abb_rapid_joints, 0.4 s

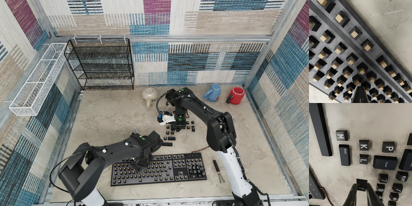R joints 29 141 128 -84 -5 -56, 384 -70 48, -15 3 -99, 99 -7 -15, 15. L joints -46 94 54 -51 0 -93, 182 120 29, -3 1 -100, 74 -68 -3, 0. Camera -117 55 899, 63 0 -78, -2 -100 -2
T_ROB_R: MoveAbsJ [29.3,140.5,127.8,-83.5,-4.9,-56.3], vmax, fine, tool0;
T_ROB_R: g_MoveTo 14.7;
T_ROB_L: MoveAbsJ [-45.5,94.0,54.0,-51.3,-0.3,-92.9], vmax, fine, tool0;
T_ROB_L: g_MoveTo 0.0;

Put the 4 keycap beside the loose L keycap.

T_ROB_R: MoveAbsJ [29.2,141.1,125.1,-81.4,-4.1,-57.4], vmax, fine, tool0;
T_ROB_R: g_MoveTo 0.0;
T_ROB_L: MoveAbsJ [-45.6,95.7,51.8,-46.0,-0.4,-92.6], vmax, fine, tool0;
